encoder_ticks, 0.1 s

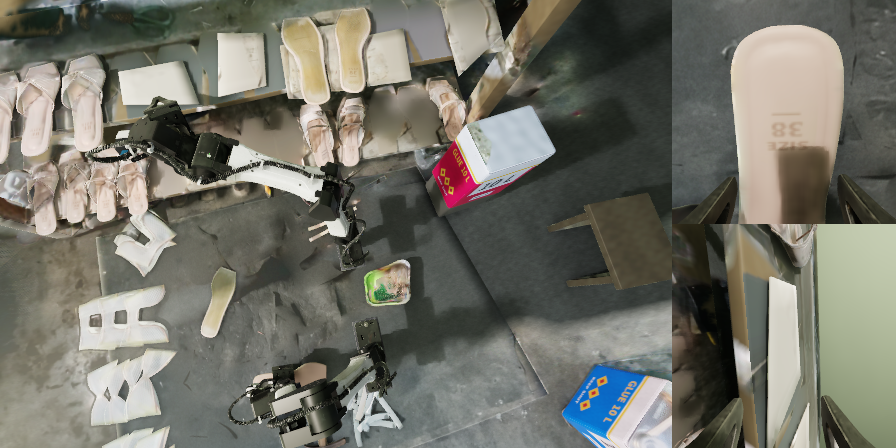R joints -21 99 116 -44 44 -62, 375 -462 627, 34 -88 -32, -4 -35 93, 56. L joints 10 120 40 3 3 15, 303 231 83, 22 -1 -97, -8 -100 -1, 72. Camera 80 26 1294, -5 -23 -97, -98 19 0
1804,3173,3373,1548,2551,1348,56,2163,3414,2502,2081,2080,2214,72

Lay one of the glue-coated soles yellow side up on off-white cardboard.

1897,3085,3262,1519,2483,1488,56,2143,3351,2505,2137,2217,2255,31
